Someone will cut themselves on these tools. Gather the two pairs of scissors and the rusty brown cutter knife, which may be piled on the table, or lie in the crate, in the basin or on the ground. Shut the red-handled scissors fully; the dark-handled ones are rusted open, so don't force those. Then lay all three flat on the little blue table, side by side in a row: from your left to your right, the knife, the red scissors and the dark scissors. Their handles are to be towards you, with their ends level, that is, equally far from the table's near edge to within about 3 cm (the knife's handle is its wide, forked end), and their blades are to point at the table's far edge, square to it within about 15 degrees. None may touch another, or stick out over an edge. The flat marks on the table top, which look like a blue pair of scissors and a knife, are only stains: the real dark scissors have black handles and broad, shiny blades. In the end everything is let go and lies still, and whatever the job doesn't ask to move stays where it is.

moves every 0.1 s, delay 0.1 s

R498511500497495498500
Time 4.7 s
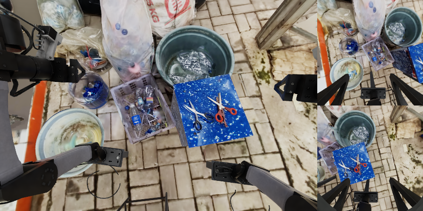C572 R597604296504589546599501489092 L424606319507589545599498488092

R495521500494491496500
R491539501490483493492
R489549502488476490492
R488559502486470487489
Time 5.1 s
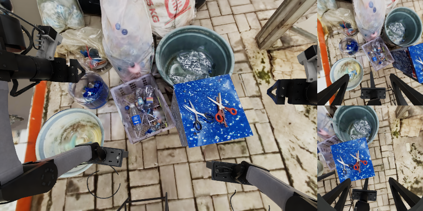C572 R595613295501592538600500498087 L424606319507589545599498488092

R489562503486466486493
R490565505486463487489
R491567506485462489493
R492563507486463491491
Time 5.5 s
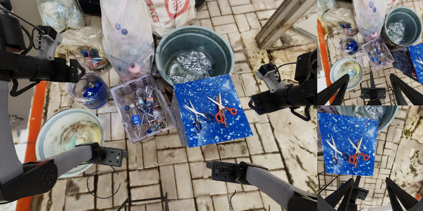C572 R589634294498598521595495532073 L424606319507589545599498488092

R491558506487465493494
R493549505490469495493
R494543503491472496500
R495535501492477497500
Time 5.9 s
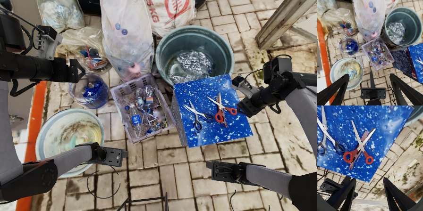C572 R586653296498600506579498561063 L424606319507589545599498488092

R496529500493480498500
R497522498494484498500
R498517496495487498500
R499511494495491499500
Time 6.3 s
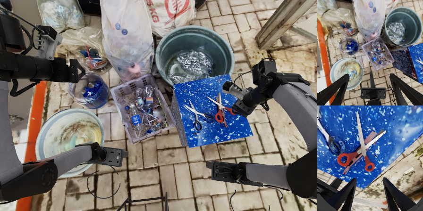C572 R585661298498600501567500574063 L424606319507589545599498488092

R500507493496494499500
R501505492496496499500
R501504492496497499500
R501504491495498499500
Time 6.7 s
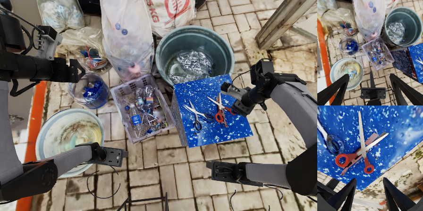C572 R584663299498600502564500577063 L424606319507589545599498488092

R501504491495498499500
R501504491495498499500
R501504491495498499500
R501503491495498499500
R501503491495498499500
R501503491495498499500
R501502491496498499500
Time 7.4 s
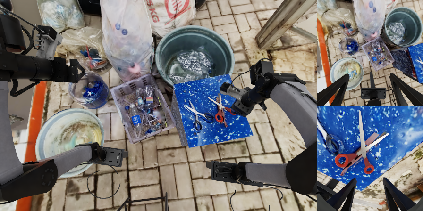C572 R584663299498600501563500577063 L424606319507589545599498488092

R500502491496499499500
R500502491496499499500
R501502491496499499500
R500502491496499499500
R500502491496499499500
R500502491496499499500
R500502491496499499500
R500502491496499499500
R500502492496499499500
R500501493496499500500
